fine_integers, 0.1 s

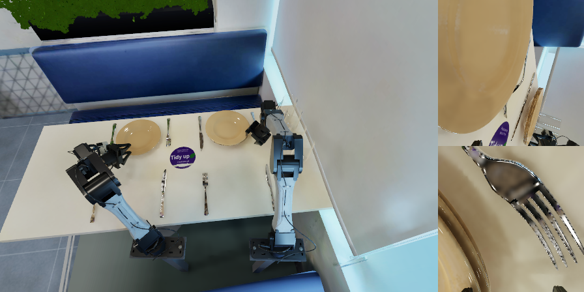R 504 -160 32, 22 33 -92, -55 -74 -40, 56. L 407 418 79, 77 -48 -42, 38 -17 91, 40. Camera -164 -29 972, 55 3 -83, 2 -100 -2
50381,-16033,3228,-26046,8577,-1473,5611,40729,41842,7939,17643,10483,6042,4027

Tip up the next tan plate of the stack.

49992,-16171,1012,-26293,8725,-1068,5594,42503,38377,9709,18297,9001,5915,4142
